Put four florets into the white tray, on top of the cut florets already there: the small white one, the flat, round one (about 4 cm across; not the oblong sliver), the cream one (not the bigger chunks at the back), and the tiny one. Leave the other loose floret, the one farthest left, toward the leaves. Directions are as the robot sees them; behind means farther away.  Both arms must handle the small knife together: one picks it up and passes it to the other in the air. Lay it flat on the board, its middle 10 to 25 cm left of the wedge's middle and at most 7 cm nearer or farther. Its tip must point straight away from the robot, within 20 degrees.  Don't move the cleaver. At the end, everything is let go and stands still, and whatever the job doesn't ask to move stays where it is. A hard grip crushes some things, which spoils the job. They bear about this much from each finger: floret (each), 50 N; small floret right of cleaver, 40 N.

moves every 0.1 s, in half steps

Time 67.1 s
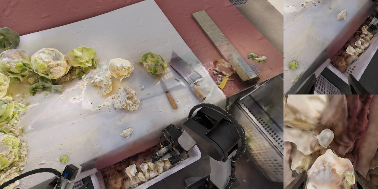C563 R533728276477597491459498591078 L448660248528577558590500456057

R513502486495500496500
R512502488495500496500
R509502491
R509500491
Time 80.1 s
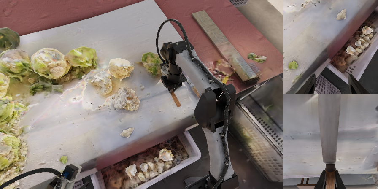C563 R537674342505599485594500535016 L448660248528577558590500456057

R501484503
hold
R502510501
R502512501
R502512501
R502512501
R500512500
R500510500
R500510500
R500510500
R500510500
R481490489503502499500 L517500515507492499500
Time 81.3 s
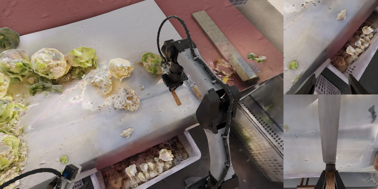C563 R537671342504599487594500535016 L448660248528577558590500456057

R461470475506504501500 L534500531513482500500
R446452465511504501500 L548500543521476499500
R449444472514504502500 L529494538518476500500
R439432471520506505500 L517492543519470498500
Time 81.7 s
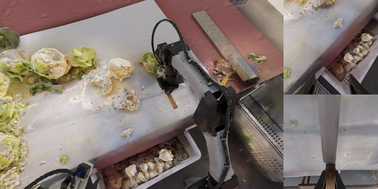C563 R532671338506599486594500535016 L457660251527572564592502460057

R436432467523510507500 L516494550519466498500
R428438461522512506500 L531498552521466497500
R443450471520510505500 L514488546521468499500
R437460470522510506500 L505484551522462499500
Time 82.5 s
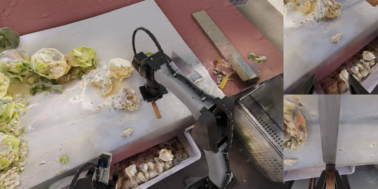C563 R512665324505600496594497533016 L471663262514562577598503480057

R434466471524512509500 L501470558533456500500
R425468467525514507500 L519472562536456499500
R439468475523512508500 L507472552532460497500
R433468473523512508500 L501470554532456497500
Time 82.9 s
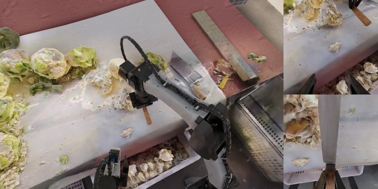C563 R502665317504600502595495531016 L478664268505556583599505491057

R436468472523512508500 L502464556537454497500
R430468469524514509500 L519460558539458496500
R441468474522512510500 L508458548537462496500
R444468478522510510500 L499456544537462493500
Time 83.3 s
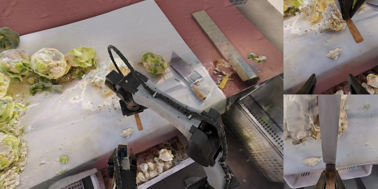C563 R493665311504600508596494529016 L483666274494550586600507503057

R453468487520512509500 L500446542539466492500
R456468490520512509500 L505454540534470494500
R461468495518510509500 L507454537529474494500
R459470494517508510500 L504450533530476492500
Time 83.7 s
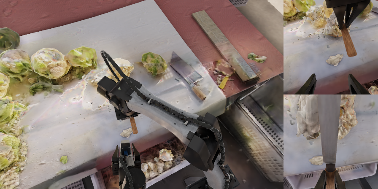C563 R488664308503599512596494526016 L485666278485544589599507513057

R463474498515506509500 L503448530528480491500
R469478501514506509500 L503456526525482494500
R470478503512506508500 L504460524522484495500
R469480501512506508500 L507462523520484494500
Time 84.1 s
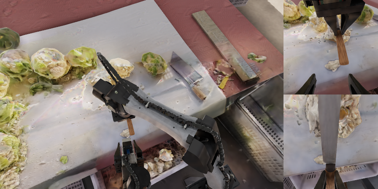C563 R485663307502599515597495525016 L486664280482539590598505518057

R468484498513506506500 L505464522520484494500
R475490497510506502500 L502466519519486493500
R479492501509504504500 L499468515516488494500
R486490507509504504500 L497468512515490496500
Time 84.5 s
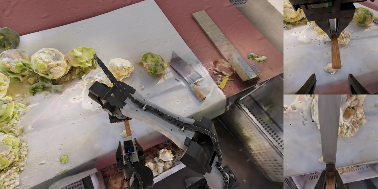C563 R483662306501599516597495524016 L487663281479537591598504521057

R490488506507504503500 L499470511513492495500
R490488506507504503500 L499472511513492495500
R490488506507504503500 L499472511512492497500
R488490506507504503500 L500476509511494496500
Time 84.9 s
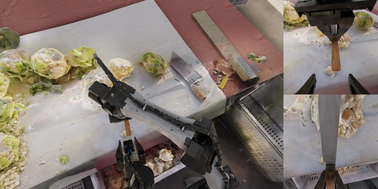C563 R483662306501598518597495523016 L487661282478533592597502523057

R489490504505502503500 L497486505507496499500
R492494503 L497494501
R495498502
hold
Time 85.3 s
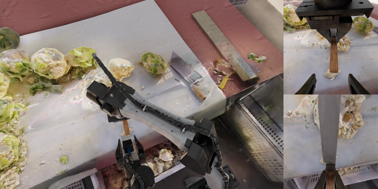C563 R482661306500598520597495522016 L486659283476531592597501525057

R500504500 L501504498
L501504498
L501504498
L500504500
L501504498
L501504498
L501504498
hold
L498514519498500499495
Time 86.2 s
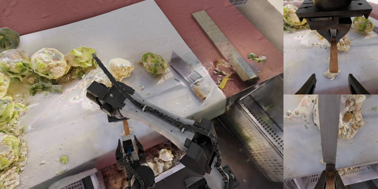C563 R481661307500598520597495522016 L486659283476531592597501525056

L495522535498500499495
L496522547
L497502539
L503488537509504495500
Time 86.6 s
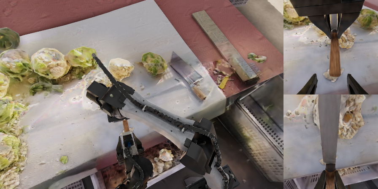C563 R481661307500598520597495522016 L485665287475535590597503525053

L502488534509504495500
L499494535508502497500
L499496530505502498500
L500492529505502498500
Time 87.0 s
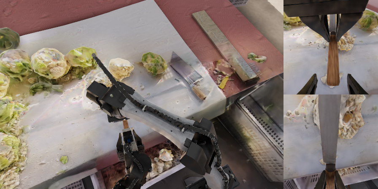C563 R481661307500598520597495522016 L485666291476534591597502525053

L498490528505502498500
L498492528505502498500
L498496523
L500494520505502498494
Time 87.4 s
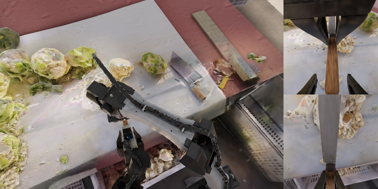C563 R481661307500598520597495522016 L485667293476534591597502524051

L499490515505502498494
L498488513505500498488
L498488510505500498488
L498490510504500500488
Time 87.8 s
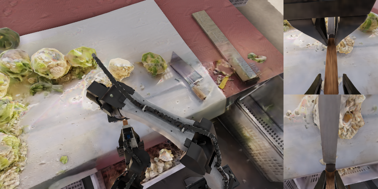C563 R481661307500598520597495522016 L485667294477533592597501524038

L498490510503500499488
L498492508503500499488
L500494504503500499488
L500500500500500500488
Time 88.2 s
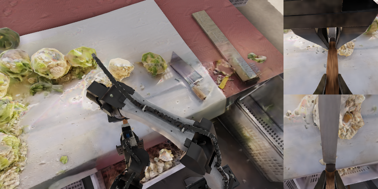C563 R482661307501598520597495522016 L485666295476532592597501525020

L503500499500502500489
L503500499500502500489
L503500499500502500494
L501500498500500500494
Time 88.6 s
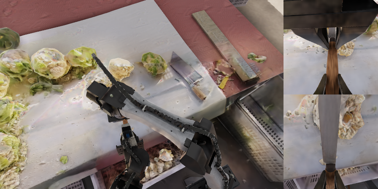C563 R482661307501598520597495522016 L485666295476532592597501525020

L501500498500500500494
L501500498500500500504
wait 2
R500500500499500502535
R500502500499500502535
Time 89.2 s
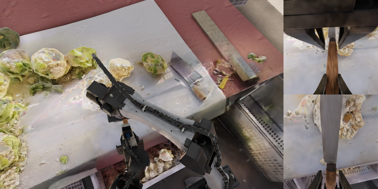C563 R481661307500598520597495522039 L485666295477532592597501524020

R500502500500500500521
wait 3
R517474506502500501500
R532448513
R540428514505498503500
